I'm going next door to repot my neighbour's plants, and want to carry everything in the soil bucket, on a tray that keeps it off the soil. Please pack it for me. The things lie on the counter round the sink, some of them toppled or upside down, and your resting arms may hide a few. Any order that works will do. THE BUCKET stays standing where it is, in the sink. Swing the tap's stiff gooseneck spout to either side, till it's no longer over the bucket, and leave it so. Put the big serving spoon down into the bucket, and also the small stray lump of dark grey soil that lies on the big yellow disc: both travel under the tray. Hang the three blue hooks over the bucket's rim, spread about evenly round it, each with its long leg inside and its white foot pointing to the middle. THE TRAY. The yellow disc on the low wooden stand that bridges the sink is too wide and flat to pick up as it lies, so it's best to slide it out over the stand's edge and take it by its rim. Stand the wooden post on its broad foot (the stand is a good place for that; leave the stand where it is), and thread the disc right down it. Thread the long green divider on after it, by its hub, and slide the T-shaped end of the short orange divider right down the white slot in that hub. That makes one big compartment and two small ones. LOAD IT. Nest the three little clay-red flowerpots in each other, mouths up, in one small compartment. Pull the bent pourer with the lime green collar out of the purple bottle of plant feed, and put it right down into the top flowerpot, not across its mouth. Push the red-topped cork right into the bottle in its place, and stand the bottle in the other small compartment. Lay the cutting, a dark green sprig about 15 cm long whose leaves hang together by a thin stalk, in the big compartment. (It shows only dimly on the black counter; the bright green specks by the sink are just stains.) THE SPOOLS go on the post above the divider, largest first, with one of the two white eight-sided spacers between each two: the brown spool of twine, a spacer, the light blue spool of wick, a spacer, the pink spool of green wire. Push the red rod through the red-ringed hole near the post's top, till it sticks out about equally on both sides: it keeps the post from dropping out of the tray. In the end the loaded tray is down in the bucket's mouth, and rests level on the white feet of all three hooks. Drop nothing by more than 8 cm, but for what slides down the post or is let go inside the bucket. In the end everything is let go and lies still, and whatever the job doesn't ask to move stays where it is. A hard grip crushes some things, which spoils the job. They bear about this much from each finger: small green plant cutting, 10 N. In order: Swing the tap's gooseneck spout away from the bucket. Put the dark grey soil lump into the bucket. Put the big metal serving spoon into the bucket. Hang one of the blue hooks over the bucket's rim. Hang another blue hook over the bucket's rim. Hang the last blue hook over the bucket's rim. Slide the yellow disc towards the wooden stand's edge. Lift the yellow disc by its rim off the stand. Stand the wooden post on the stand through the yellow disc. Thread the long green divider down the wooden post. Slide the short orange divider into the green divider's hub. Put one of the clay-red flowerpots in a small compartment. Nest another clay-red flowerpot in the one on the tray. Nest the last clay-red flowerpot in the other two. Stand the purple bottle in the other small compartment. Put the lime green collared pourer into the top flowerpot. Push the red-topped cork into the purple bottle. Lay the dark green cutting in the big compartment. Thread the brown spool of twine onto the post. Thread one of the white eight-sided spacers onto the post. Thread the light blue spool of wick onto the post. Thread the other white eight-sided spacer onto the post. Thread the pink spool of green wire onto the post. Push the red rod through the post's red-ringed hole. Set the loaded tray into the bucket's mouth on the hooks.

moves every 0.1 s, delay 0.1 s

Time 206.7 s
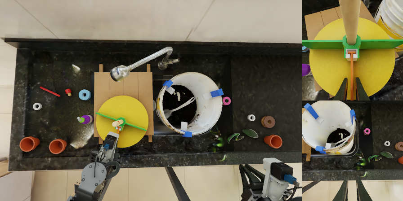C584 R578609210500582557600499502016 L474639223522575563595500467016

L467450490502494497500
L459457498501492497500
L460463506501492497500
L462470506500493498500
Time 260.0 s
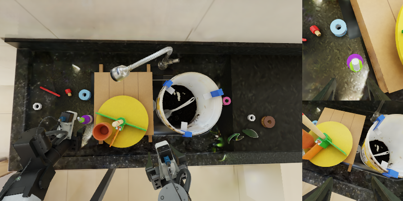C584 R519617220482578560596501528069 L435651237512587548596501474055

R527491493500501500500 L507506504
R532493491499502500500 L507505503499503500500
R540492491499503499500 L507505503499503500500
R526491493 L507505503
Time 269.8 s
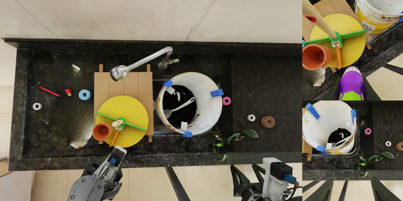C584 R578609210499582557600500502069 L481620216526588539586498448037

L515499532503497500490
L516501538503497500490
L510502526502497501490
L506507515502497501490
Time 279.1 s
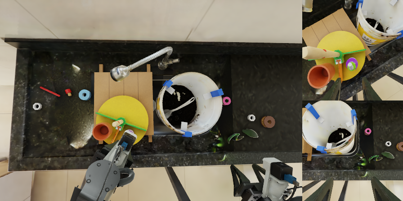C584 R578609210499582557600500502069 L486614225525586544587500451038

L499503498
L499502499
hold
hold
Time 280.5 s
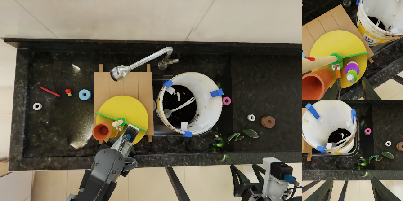C584 R578609210499582557600500502069 L487621229525587543587500450038

L501510503
L500509503
L500506501
L500504500
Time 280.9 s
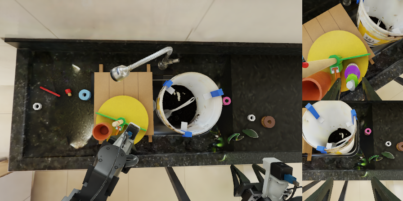C584 R578609210499582557600500502069 L487623230525587543587500450038

L499503500
L499503500
L499502501
hold
L500501501500499501462
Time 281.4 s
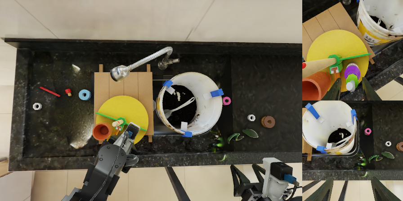C584 R578609210499582557600500502069 L487624230525587543587500450038

L500500500500499500462
L500499500500499500481
L500499500500499500481
L500499500500499500481
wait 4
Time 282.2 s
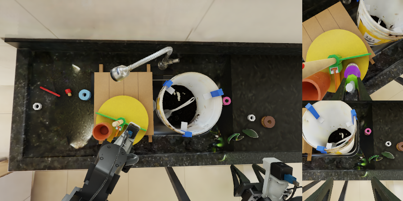C584 R578609210499582557600500502069 L487624230524587543587500451020

L500487502501500500490
L501474503502500499490
L500467505503500499490
L501464508504499498490
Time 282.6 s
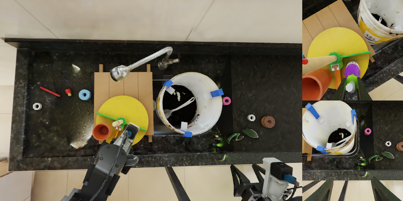C584 R578609210499582557600500502069 L487621229523588541587500451020

L495460507501498496490
L488456507497496495490
L477453511494492495490
L471455513491490496490
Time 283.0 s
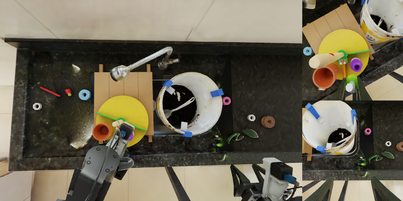C584 R578609210499582557600500502069 L481610230519591537590499456020

L469476513490489496490
L469495513490488497490
L476506508491491497490
L484517507492493497490
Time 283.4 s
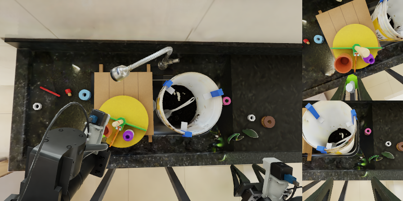C584 R578609210499582557600500502069 L469607233512596526595496470020

L489523506494495497490
L490528504493495497490
L494523501494497497490
L498524499495498497490
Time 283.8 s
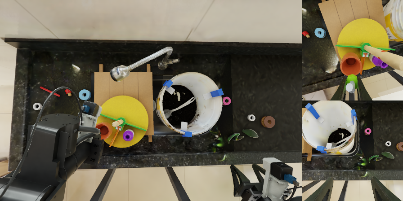C584 R578609210499582557600500502069 L464614235510597520597495476020

L502522499498500497490
L502519498498500497490
L502516497498500497490
L502514498499500496490
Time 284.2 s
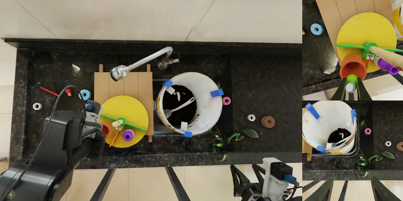C584 R578609210499582557600500502069 L464620235510598519597495477020

L502514498499500496490
L502512497499500496490
L503509498499500497490
L503508498499500497490
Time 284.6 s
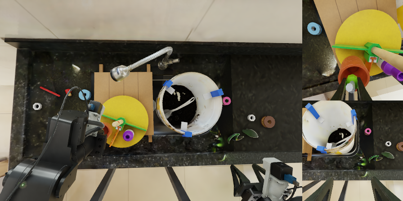C584 R578609210499582557600500502069 L464625235510598519597495477020

L503508499500500497490
L502510498499500497490
L502507497499500497490
L503504498499500497490
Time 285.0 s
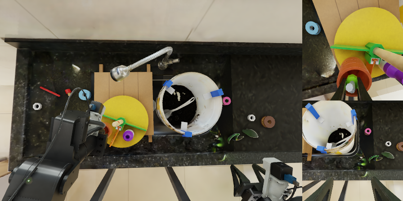C584 R578609210499582557600500502069 L464627235510598519597494477020

L503502499499500497490
L503502499499500497490
L503502499500501497490
L503502499500501497490
L502501498499500497490
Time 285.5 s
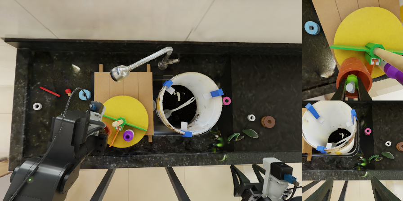C584 R578609210499582557600500502069 L464628235511598519597494477020

hold
hold
L500499500500500499514
L500500500500500500508
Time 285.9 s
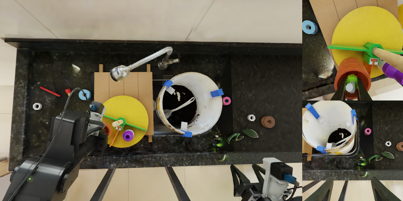C584 R578609210499582557600500502069 L465628234513597518597491477021

L500500500500500500506
hold
hold
hold
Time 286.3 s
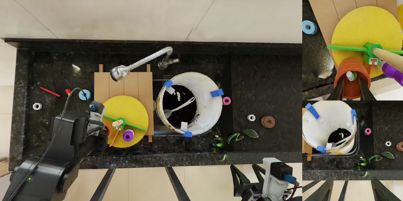C584 R578609210499582557600500502069 L465628234513597518597491477028

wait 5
L498480498502501500500
L497461497504501500500
L485452506505497502500
L474448519507493504500
L465463527507490504500
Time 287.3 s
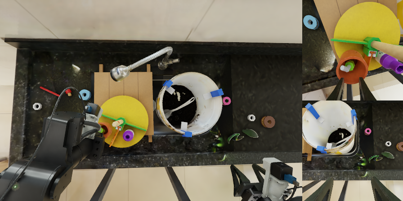C584 R578609210499582557600500502069 L461618233512598516598491481028

L463483532506488504500
L467501528502489504500
L469511526501489504510
L471513527503488504510
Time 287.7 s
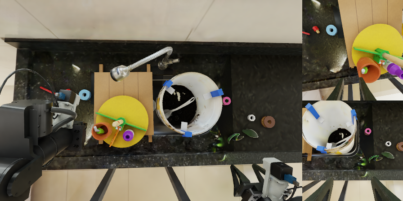C584 R578609210499582557600500502069 L450617242508598520599494492033

L470515530504488504505
L469518529504487504500
L469520527503487503500
L470520524503488503500
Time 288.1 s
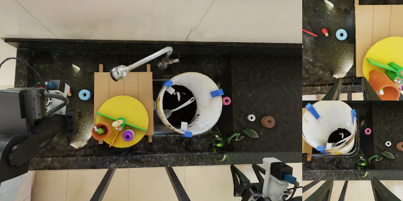C584 R578609210499582557600500502069 L442624250503597523600496504037

L471521525502488503500
L471521525502488504500
L472521526503488504500
L470521525503487504500
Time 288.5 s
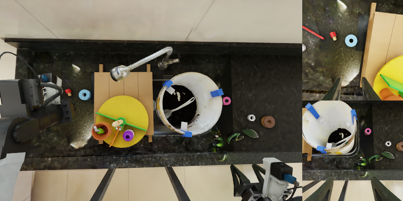C584 R578609210499582557600500502069 L433634257499597523599497516037

L469521526503487504500
L470520525503487503500
L470521526503487503500
L471522526503487503500
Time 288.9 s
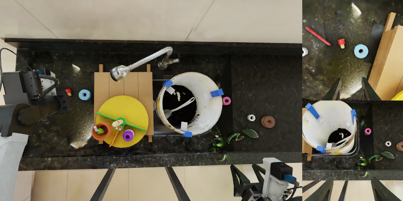C584 R578609210499582557600500502069 L425643263495597523596498528037

L472521526503488503500
L477522520502490502500
L483520515501492502500
L487517512501494502500
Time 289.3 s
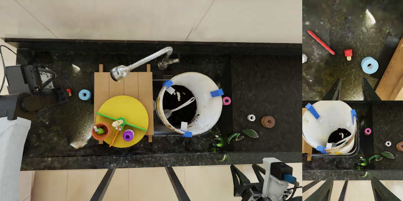C584 R578609210499582557600500502069 L418652268493597522593498538037

L489513511501495502500
L490510510502496502500
L490508510502497502500
L492505509502497502500
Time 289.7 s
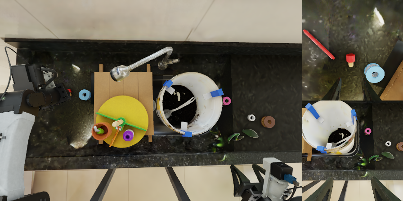C584 R578609210499582557600500502069 L416656270493597521591498540037

L493505508501498502500
L494505508502498502500
L495506508502499503500
L495507507501499502500
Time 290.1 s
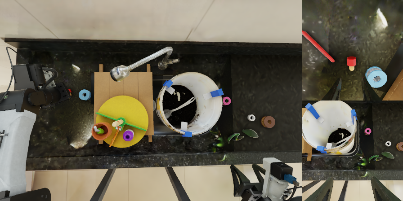C584 R578609210499582557600500502069 L416658271492597522591498541037

L495508504
L496506504
L496501504
L496498505502499502500
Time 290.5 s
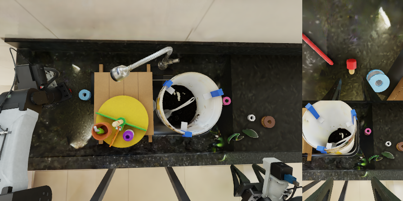C584 R578609210499582557600500502069 L416661271493598521591498541037

L496498505502499503500
L496498505502499502500
L496498504
L497498503
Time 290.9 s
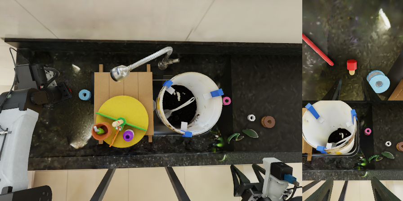C584 R578609210499582557600500502069 L415660272492597522591498541037

L497499503
L498501501
hold
hold
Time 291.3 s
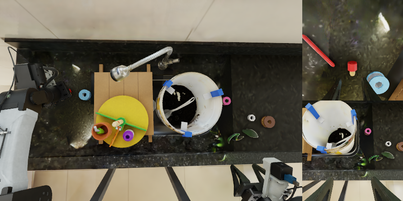C584 R578609210499582557600500502069 L415660272491597523591499542037

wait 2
L500509502
L499516503
L499516503499500501500
L499514502
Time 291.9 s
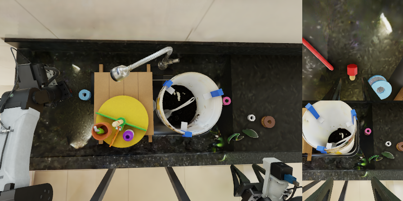C584 R578609210499582557600500502069 L414664273491597522591499542037

L499509504
L499506505
L500506504
L500506503
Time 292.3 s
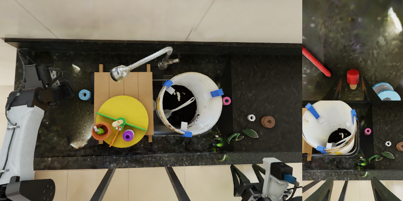C584 R578609210499582557600500502069 L414668274490597522591500542037

L500506503
L500506504
L500504504
L500501503
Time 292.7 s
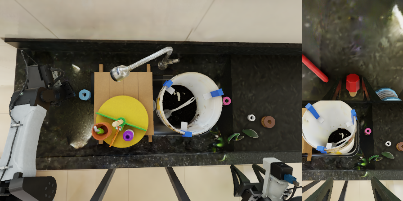C584 R578609210499582557600500502069 L414671274490597522591500542037

L500499502
L500498502
L500498501
L500498501
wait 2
L500499501500500500462
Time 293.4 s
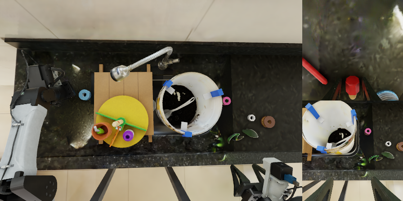C584 R578609210499582557600500502069 L414671275490597522591500542037

L500499501500500500462
L500500500500500500481
L501502498499500500481
L501502497499500500481
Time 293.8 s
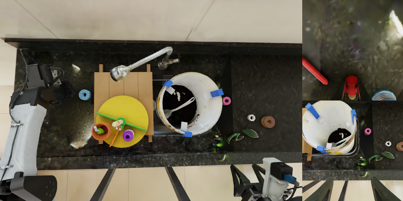C584 R578609210499582557600500502069 L413670275489597523591500542020

L501502497
L501503497
L501502497
L501502497
L501502497
L501501499
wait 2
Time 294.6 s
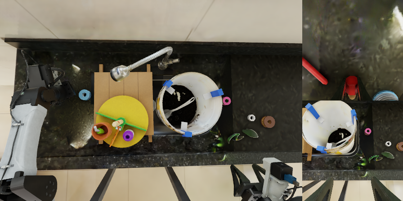C584 R578609210499582557600500502069 L414671275490597522591500542020

hold
L505475502502502499490
L510450503503503497490
L523439496504511497490
L533428496508518497490
L538423489509525498490
L543428484508529498490
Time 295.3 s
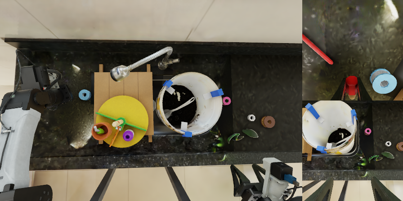C584 R578609210499582557600500502069 L418658268493598520594500534020

L544438476505531498490
L542445471503531497490
L541445470503532497490
L541444471504532497490
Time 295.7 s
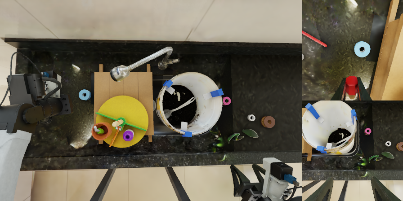C584 R578609210499582557600500502069 L429643257501598520600498507020

L542442473505532497490
L544443473505532497490
L546448473506532497490
L548453473506532497490
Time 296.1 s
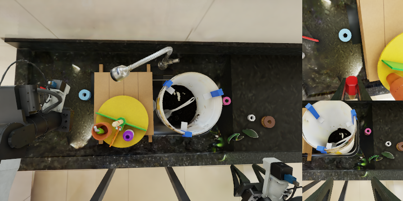C584 R578609210499582557600500502069 L439628248508598520598496479020

L548462473505531497490
L547469474504529496490
L540476478503524496490
L540480479504523496490
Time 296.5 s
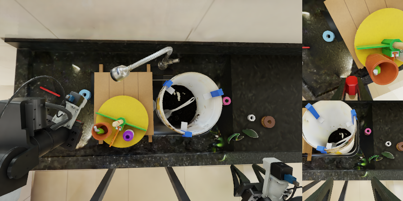C584 R578609210499582557600500502069 L451621240514597517589495454020

L543482478506523496490
L541483479506521496490
L543483480506521496490
L543485480505521496490
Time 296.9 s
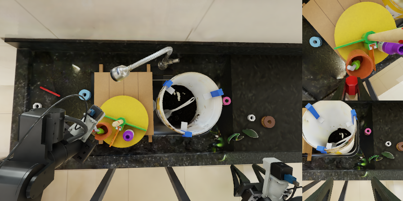C584 R578609210499582557600500502069 L462619233518597516579495439020

L543487480504521496490
L545487479504521496490
L545487477504521495490
L544486478504520495490
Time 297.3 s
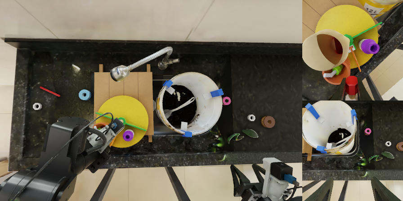C584 R578609210499582557600500502069 L474620227521597511566495425020

L544486477504521495490
L544487477504521495490
L542487477504520495490
L544489481504521494490
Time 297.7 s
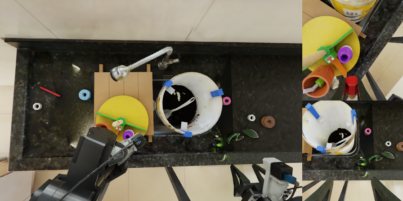C584 R578609210499582557600500502069 L486620220524597508550495414020

L547490484504522494490
L544492487503520494490
L543501486502521495490
L541509486500521496490
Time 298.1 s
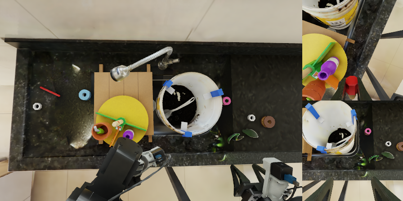C584 R578609210499582557600500502069 L497620215526596505533496406020

L538513485499520496490
L536518486499521496490
L536523487499522496490
L531524485498521497490
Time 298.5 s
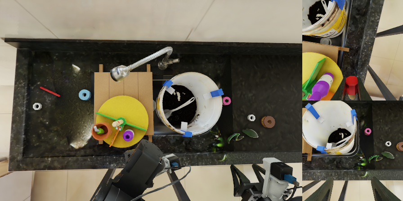C584 R578609210499582557600500502069 L507625212528596501515497401020

L529529485498521497490
L529531488498522496490
L528531488498521496490
L531532491499523496490
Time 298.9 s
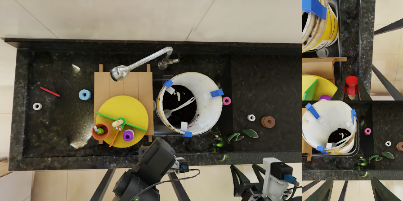C584 R578609210499582557600500502069 L514636211528596496497496400020

L535529494500524495490
L534524496501522495490
L535522498502522494490
L535521500503522494490
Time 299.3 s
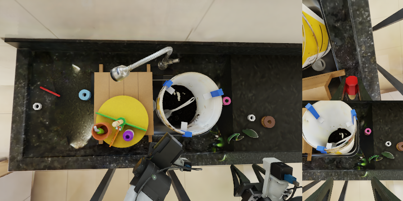C584 R578609210499582557600500502069 L521648209526596490479496402020

L534522500502521494490
L531526500501521495490
L529524502501519495490
L527521503502517495490
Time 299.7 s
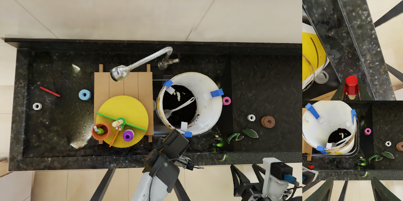C584 R578609210499582557600500502069 L527659210524596486462496407020

L523512502501514494490
L518509499501510495490
L516507498500507495490
L514507497499505495490
